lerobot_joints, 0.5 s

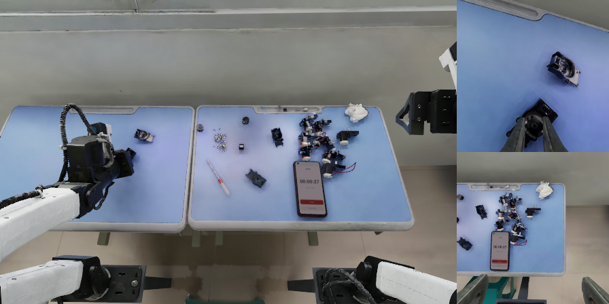R joints -13 77 98 -83 -5 -11, 275 -360 300, 47 -2 -88, -1 -100 1, 94. L joints -2 78 22 11 0 -15, 321 300 33, 71 -2 -71, 15 -97 18, 18. Camera 2 -1 703, 45 1 -89, 1 -100 0
{"right_j1.pos": -13.4, "right_j2.pos": 76.8, "right_j3.pos": 97.8, "right_j4.pos": -83.5, "right_j5.pos": -5.3, "right_j6.pos": -11.5, "right_grip.pos": 100, "left_j1.pos": -1.9, "left_j2.pos": 77.9, "left_j3.pos": 21.6, "left_j4.pos": 11.2, "left_j5.pos": -0.2, "left_j6.pos": -15.0, "left_grip.pos": 19}

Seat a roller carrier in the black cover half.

{"right_j1.pos": -13.4, "right_j2.pos": 76.8, "right_j3.pos": 97.8, "right_j4.pos": -83.5, "right_j5.pos": -5.3, "right_j6.pos": -11.5, "right_grip.pos": 100, "left_j1.pos": -2.2, "left_j2.pos": 78.1, "left_j3.pos": 21.6, "left_j4.pos": 11.0, "left_j5.pos": -0.6, "left_j6.pos": -15.2, "left_grip.pos": 31}
